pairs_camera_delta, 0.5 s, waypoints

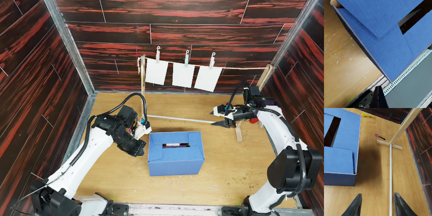R 238 49 792, -80 20 56, 3 -93 37, 50. L -86 190 717, 42 59 69, 76 18 -62, 0. Camera 893, 0 -63 -78

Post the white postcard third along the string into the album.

R: position x=+29 y=-62 z=-3 rotation rx=+1.2 ry=-7.9 rz=+24.4 grip=+11 | L: position x=-6 y=+7 z=+0 rotation rx=-1.2 ry=-1.4 rz=+0.9
